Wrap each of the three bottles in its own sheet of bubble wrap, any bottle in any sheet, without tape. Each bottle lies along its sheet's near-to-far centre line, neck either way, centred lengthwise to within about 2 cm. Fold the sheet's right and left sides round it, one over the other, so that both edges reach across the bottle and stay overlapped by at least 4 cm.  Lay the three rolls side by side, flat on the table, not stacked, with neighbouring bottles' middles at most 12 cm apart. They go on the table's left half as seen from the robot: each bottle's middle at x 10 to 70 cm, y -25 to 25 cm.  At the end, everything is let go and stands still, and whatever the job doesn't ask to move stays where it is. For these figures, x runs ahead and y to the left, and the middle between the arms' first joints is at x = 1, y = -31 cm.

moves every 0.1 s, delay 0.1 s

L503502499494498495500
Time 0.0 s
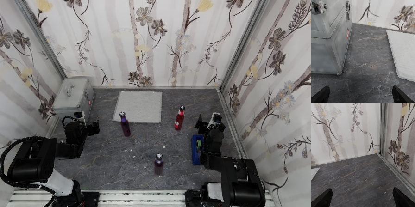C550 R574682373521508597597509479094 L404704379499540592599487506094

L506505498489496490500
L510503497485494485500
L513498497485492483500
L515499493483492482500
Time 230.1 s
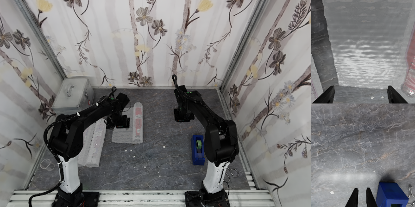C550 R539697375505598517600494503014 L450709369501600505600499506079

R495497481495497507500 L499504498
R495497481495497506500 L499504498
R495496481495497506500 L499503498
R495497481495497506500 L499502498
R495497481495497506500
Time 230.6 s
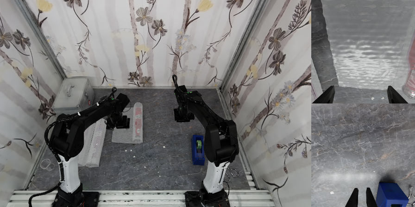C550 R539697375505598517600494503014 L450710369500600504600500506079

R495497481495497506500
R495496481495497506500
R495497481495497506500
R495497483495498506500
R496499484495498505500
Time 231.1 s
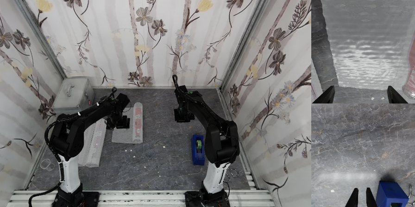C550 R539696374504599517600496504014 L450710369500600504600500506079

R496500484495498505500
R496500484495498504500
R496499485495498504500
R496498486495498505500
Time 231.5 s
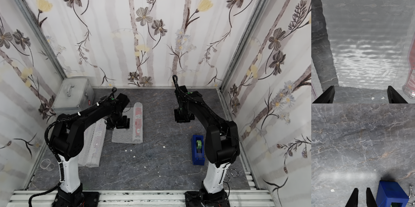C550 R539696374504599516600496504014 L450710369500600504600500506079

R496498486495498505500
R496498486495498505500
R496498486496498504500
R496498486496498504500
R496498486496499504500
R496498486496498505500
R495498486496498505500
R495498486496498505500
R496498486496499505500 L498515498
R496498486496499504500 L496529496
R496498487496499504500 L496528497
R496499487496499505500 L499526502
R495499486495499505500 L503525509503500498500
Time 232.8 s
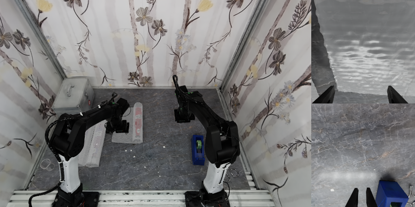C550 R539696373504599516600496505014 L448717365498600500600502506079

R495499486495498505500 L502526506501500499500
R495498487496499505500 L500528502498500501500
R496498487496499504500 L502526495496500500500
R496498487496499504500 L502530490494500500500
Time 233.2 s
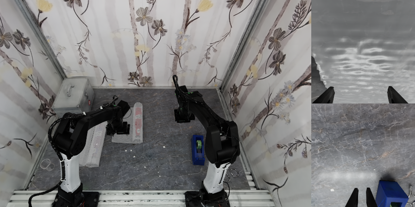C550 R539696373504599516600496505014 L449721366499600501600501506079

R496499486496499504500 L502535485492500499500
R495499486495499505500 L500535486492500500500
R495499486495499505500 L500538483490500500500
R495499486495499505500 L501541480489500500500
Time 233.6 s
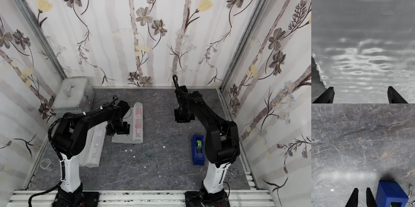C550 R539696373504599516600496505014 L449722366500600501600500506079

R495498487496499505500 L501543478489500500500
R496498487496499505500 L502545477488500499500
R496499487496499504500 L502547475487500499500
R496499487496499504500 L503548475487500499500
R496498487496499504500 L504550473486500499500
R495499486495499505500 L504551473486500499500
R495499486495499505500 L504550473486500499500
R495499486495499505500 L504550473486500499500
R495498487496499505500 L504550473486500499500
R495498487496499505500 L503550473486500499500
R496498487496499504500 L503550473486500499500
R496498487496499504500 L504550473486500499500
R496499487496499504500 L503550473486500499500
R495499486496498505500 L503550473486500499500
R495499486496498505500 L503550473486500499500
R495499486495499505500 L504550473486500499500
R495498487496499505500 L504550473486500499500
R495498487496499505500 L503550473486500499500
R495498487496499505500 L503550473486500499500
R496498487496499505500 L504550473486500499500
R496498487496499504500 L504550473486500499500
R497498488496499504500 L504550473486500499500
R497499489496499503500 L503550473486500499500
R497500490496499503500 L503550473486500499500
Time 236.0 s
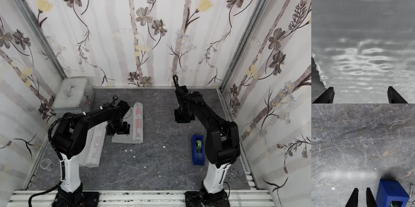C550 R539696373502599515600497505014 L449722366500600501600500506079

R498500490497499503500 L504550473486500499500
R498499491497499503500 L503550473486500499500
R498499491497499503500 L503550473486500499500
R498499491497499503500 L503550473486500499500
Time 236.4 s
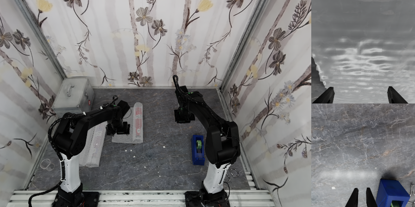C550 R539696372502599515600497505014 L449722366500600501600500506079

R498499491497499503500 L503550473486500499500
R498499491497499502500 L503550473486500499500
R498500492497499502500 L503550473486500499500
R499500494 L503550473486500499500
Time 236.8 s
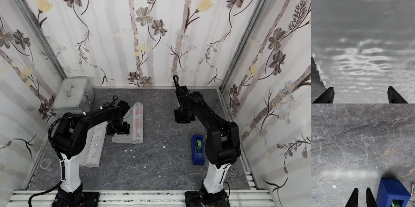C550 R538696371501599514600499505014 L449722366500600501600500506079

R499501495 L503550473486501499500
R499501496 L503550473486500499464
R499501496 L503550473486500499464
R499500496 L504553471485501499478
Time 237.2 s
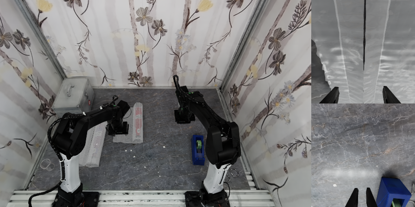C550 R538696371500599513600499505014 L449721366500600501600500506045

R500500496 L502551472485501499500
R500501496 L503549471485501499500
R499500497 L502548472485501499500
R499500497 L502546472485501499500
R499501497 L502546472485501499500
R499501497 L502546473485501499500
R499500497 L502546473485501499500
R499500497 L502546472485501499500
R499500497 L502546472485501499500
R499500497 L502546472485501499500
R499500497 L502545473486501499500
R499500497 L502546472485501499500
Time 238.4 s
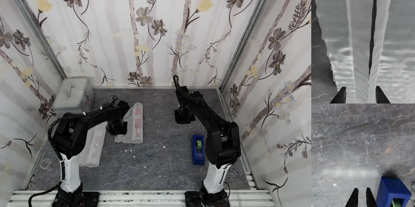C550 R538696371500599513600499505014 L449722366500600501600499506044

R500500498 L502546472485501499500
L502546472485501499500
L501530479491501500520
L500515486497500500520
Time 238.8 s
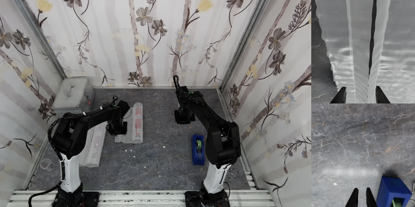C550 R538696370500599512600500505014 L450722366501600501600499506047

L498501493502500502513
L492488499506499504500
L490476502508499504500
L490464506511499504500
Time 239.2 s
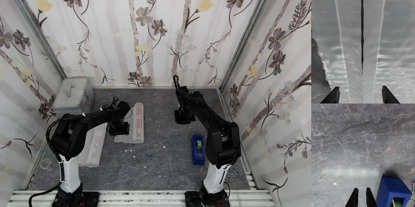C550 R538695370500599512600500506014 L450721365501600504600498506063

L484464508513499503500
L477469507515500502500
L475486504511500502500
L475499506508500502500
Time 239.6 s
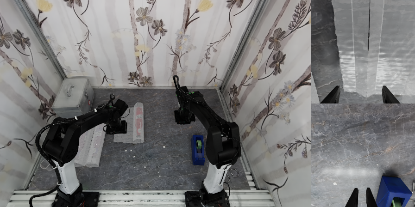C550 R538696370500599512600500506014 L447714365500599512600499506063

L483510510507500501500
L491516511507501501500
L496511511507502501500
L497509509505501501500
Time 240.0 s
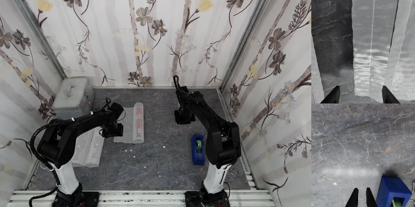C550 R538696370500599512600500506014 L442718363499599512600500507063

L496510505503501502500
L494513500500501502500
L493514498499501503500
L494512499499501503500
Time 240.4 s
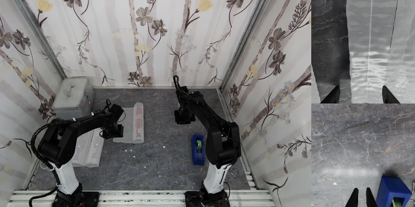C550 R538696370500599512600500506014 L442721363499599512600500507063

L494510499499501502500
L494513497498501503500
L493515496498501503500
L493516495497501503500
L493516495497501503500
L493516495497501503500
L493516495497501503500
L493516495497501503500
L493516495497501503500
L493516495497501503500
L493516495497501503500
L493516495497501503500
L496516495497501503460
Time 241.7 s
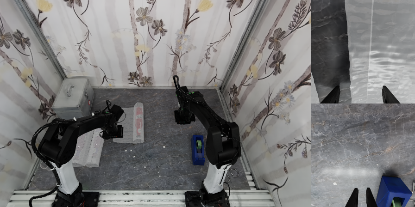C550 R538696370500599512600500506014 L442721363499599512600500507063

L499516495497501503460
L498516495497501504460
L499515494496501504475
L498513494496500504485
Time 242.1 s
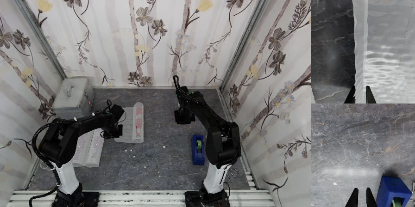C550 R538696370500599512600500506014 L444721364501599515600499505002

L495512492495500504500
L495510493495499504500
L494510493495499504500
L494510493495499504499
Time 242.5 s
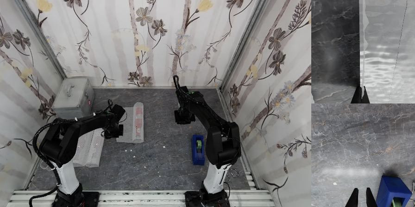C550 R538696370500599512600500506014 L444721364500599514600500505002

L495510493496499503498
L494510493496499503498
L494510493496499503498
L494510493496499503498
L494510493496499503498
L494510493496499503498
L496490496501499501498
L497469500506498500498
L507453500505498500498
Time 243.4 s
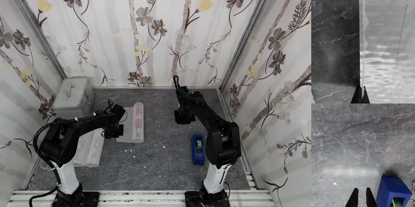C550 R538696370500599512600500506014 L444721364499599514600500505002

L516438501505499500498
L529437505505499500498
L535444505505500500498
L538456505505499500498
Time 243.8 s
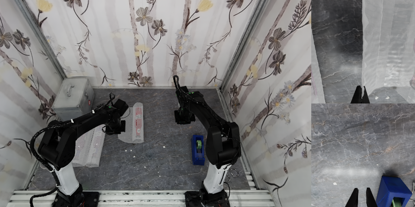C550 R538696370500599512600500506014 L450708363499599514600500506002

L539467507504499501498
L540480509504499501498
L539486509504499502498
L536492508504498501498
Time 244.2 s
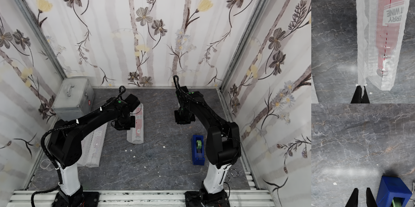C550 R538696370500599512600500506014 L464699364500599515600499505002

L534496510504498501498
L531503510504498501498
L528507510505498501498
L519506509505498500498
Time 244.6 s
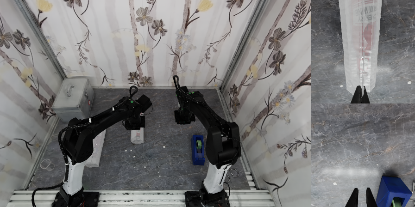C550 R538696370500599512600500506014 L477701364498599515600501505002

L515506508505498500498
L514505508505499499498
L514506509505499498498
L513505509505499498498
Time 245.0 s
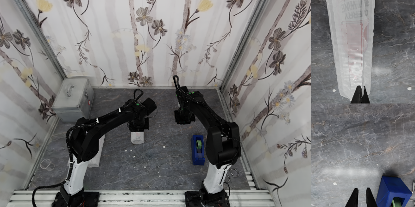C550 R538696370500599512600500506014 L480706364497599515600502506002

L510504509505499498498
L508503509505499498498
L507505508504499498498
L505507507504499499498
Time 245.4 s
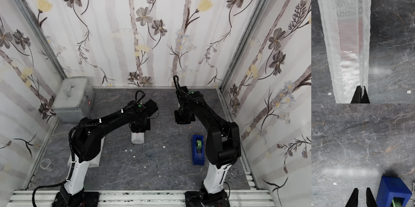C550 R538696370500599512600500506014 L481707364497599515600502506002

L505509507504499499498
L504509507504499499498
L503507507504500500498
L502505507504500500498
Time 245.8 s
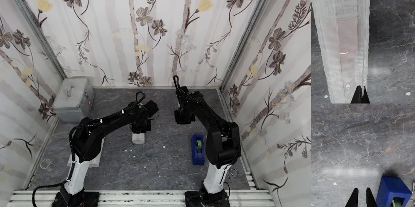C550 R538696370500599512600500506014 L483709365499599515600500506002

L501504507503500501498
L501504507503500501498
L500504507503500501498
L501504507503500501498
L501504507503500501498
L500504507503500501498
L501504507504500501498
L501504507504500501498
L500504507503500501498
L500504507503500501498
L500504507503500501498
L500504507503500501498
L500504507503500501498
L500504507503500501498
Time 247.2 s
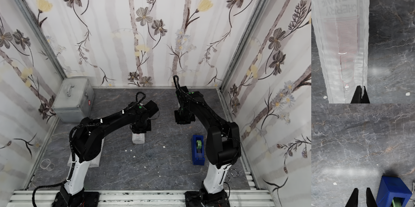C550 R538696370500599512600500506014 L483709365499599516600500506002

L500504506503500501498
L500503506503500501498
L499502505503500501498
L498502505503500502498
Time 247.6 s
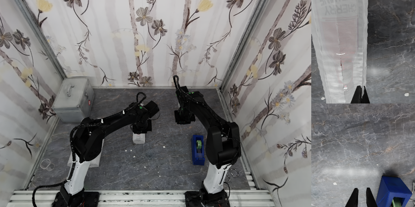C550 R538696370500599512600500506014 L484710365500599516600499506002

L498502505503500502498
L497501505502500502498
L497501505
L497501504502500502499
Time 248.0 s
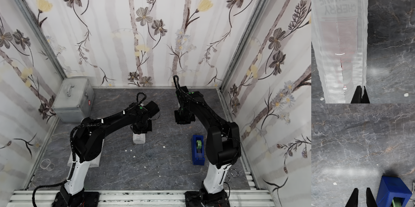C550 R538696370500599512600500506014 L484710365500599516600499506002

L497501505502500502498
L496501505502500502499
L496501505502500502499
L498496504502501502514
L499492504502503502510
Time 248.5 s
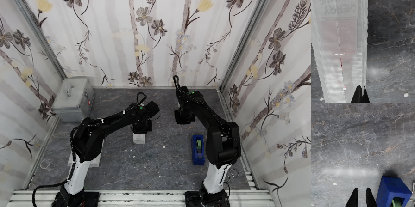C550 R538696370500599512600500506014 L484710365500599516600499506003

L500484504502502502507
L501477503
L500468501
L500461498
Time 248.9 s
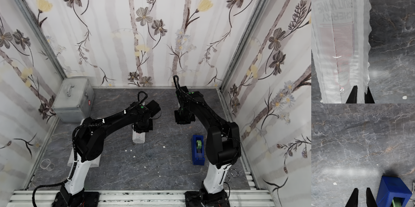C550 R538696370500599512600500506014 L485708367499598519600500506012

L493463501
L487468504
L483478508
L481485512
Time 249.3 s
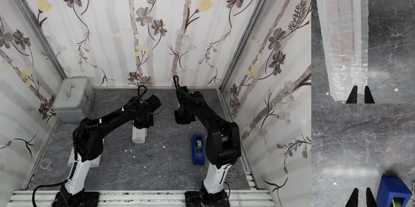C550 R538696370500599512600500506014 L485699370499598521600500505012

L482490513
L487491510498502500500
L491489507498503499500
L494487505499503498500
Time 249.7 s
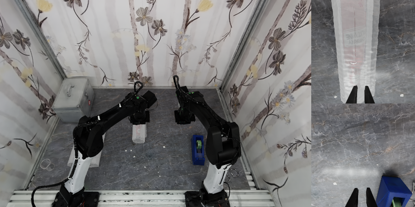C550 R538696370500599512600500506014 L480700374497598519600502506012

L494486505499502498500
L494487505499502498500
L494488505499502498500
L495489504499501498500
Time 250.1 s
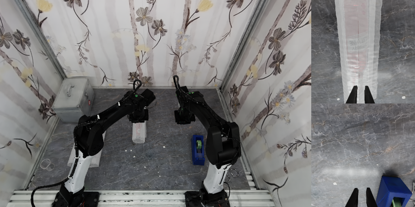C550 R538696370500599512600500506014 L479700377497598520600502505012

L496488501499501497500
L498488500499501497500
L499488498499501497500
L500487498499501497500
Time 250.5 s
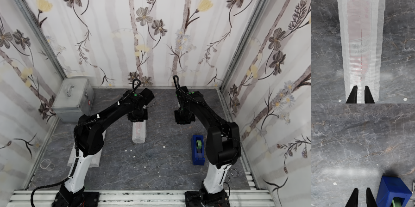C550 R538696370500599512600500506014 L477700378496598520600503505012

L500488498499501497500
L500487498499501497500
L500487498499501497500
L500487498499501497500
L500487498499501497500
L500487498499501497500
L500489498499501497500
L500492497
L500494497
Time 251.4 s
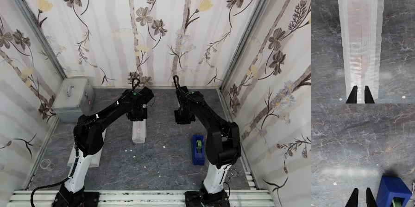C550 R538696370500599512600500506014 L477699378497598519600502505012

L501494498
L501493498
L501493498
L501493499
L501493499
L501493499
L501493499
L502493499
L501493499
L501493499
L501493499
L501493499
L501496511504500498540
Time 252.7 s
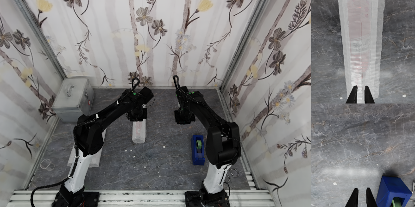C550 R538696370500599512600500506014 L477699377498598518600502504012

L500500523507500498540
L498507530506499498540
L495515532505499499540
L496527524503500500535
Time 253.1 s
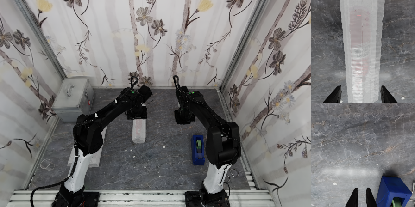C550 R538696370500599512600500506014 L476698383500598522600499505078

L499535513502501501516
L503538506
L505536504
L506531505
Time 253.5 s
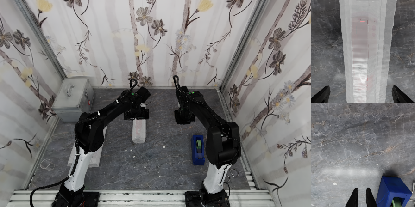C550 R538696370500599512600500506014 L474708385499598521600500505093

L506525505
L506524504
L505523503
L504523502
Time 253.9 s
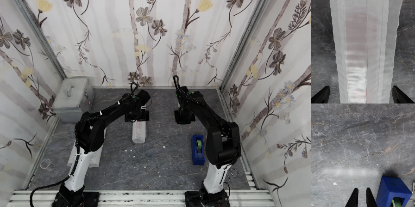C550 R538696370500599512600500506014 L475712386501597523600498505093

L502522501
L502522500
L502521500
L502520499
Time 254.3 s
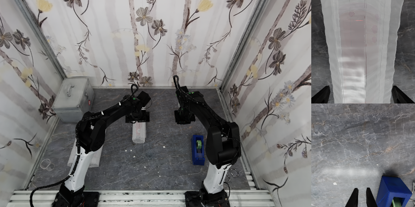C550 R538696370500599512600500506014 L476715387501597523600498505093

L501518499
L501515499
L501513499
L501513499
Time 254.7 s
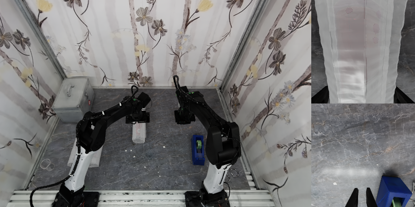C550 R538696370500599512600500506014 L476716387501597523600498505093

L501513498
L501513498
L501513498
L500513498
L500513498
L501513498
L500513498
L501513498
L501512498
L500512498
L500512498
L500512498
L500512498
L500512498
L501511498
L501508498
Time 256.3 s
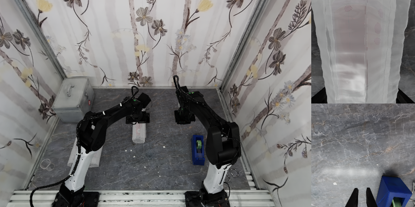C550 R538696370500599512600500506014 L476718387500597523600499505093

L501503499
hold
hold
L497499501500499501460
